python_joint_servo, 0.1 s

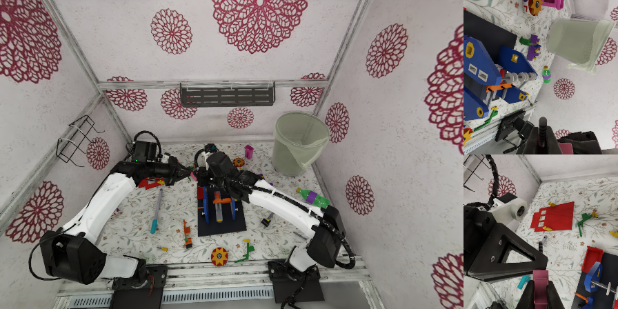R joints 50 89 80 -22 -2 37, 298 66 299, 53 69 -49, 45 -72 -53, 12. L joints -13 83 75 -42 47 -62, 318 104 278, 26 -81 -52, 36 -42 83, 5. Camera -116 -46 884, 65 -3 -76, -4 -100 0
right.servo_j([0.867, 1.555, 1.400, -0.382, -0.041, 0.653])
right.gripper.move(0.012)
left.servo_j([-0.225, 1.447, 1.306, -0.731, 0.820, -1.088])
left.gripper.move(0.005)

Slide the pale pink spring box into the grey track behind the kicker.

right.servo_j([0.867, 1.553, 1.398, -0.382, -0.041, 0.653])
right.gripper.move(0.000)
left.servo_j([-0.225, 1.447, 1.306, -0.731, 0.821, -1.089])
left.gripper.move(0.026)
